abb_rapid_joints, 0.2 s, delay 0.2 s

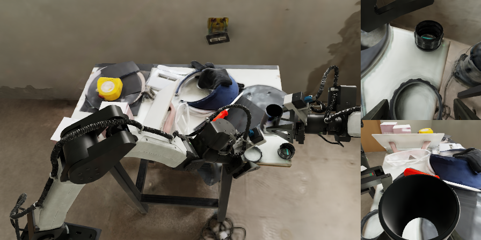R joints 3 119 63 0 -71 -55, 396 -176 77, 13 95 -27, 99 -13 1, 49. L joints -54 132 75 21 11 7, 311 -128 13, 32 -76 -56, -92 -39 0, 74. Camera -58 -43 710, 55 17 -82, 18 -98 -9
T_ROB_R: MoveAbsJ [3.3,119.2,63.0,-0.1,-70.8,-54.9], vmax, fine, tool0;
T_ROB_R: g_MoveTo 49.1;
T_ROB_L: MoveAbsJ [-54.2,131.5,75.3,21.4,10.7,7.2], vmax, fine, tool0;
T_ROB_L: g_MoveTo 74.5;

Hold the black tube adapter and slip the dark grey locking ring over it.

T_ROB_R: g_MoveTo 38.6;
T_ROB_L: MoveAbsJ [-54.2,131.7,75.6,22.7,9.5,6.3], vmax, fine, tool0;
T_ROB_L: g_MoveTo 62.5;
